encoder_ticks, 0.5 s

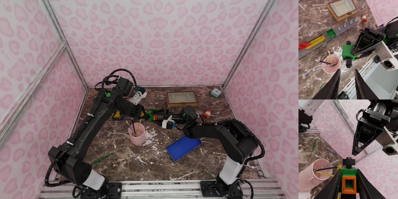R joints 32 104 47 65 -57 -47, 297 37 234, 3 100 9, 61 -9 79, 38. L joints -25 88 95 -70 24 0, 287 95 276, 20 -54 -82, -55 -75 36, 35. Camera -117 58 883, 63 0 -77, -1 -100 -1
2408,3229,2584,2782,1402,1519,38,1767,3053,3128,1250,2318,2047,35

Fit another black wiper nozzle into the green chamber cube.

2406,3229,2584,2785,1407,1518,24,1768,3046,3130,1243,2320,2050,35
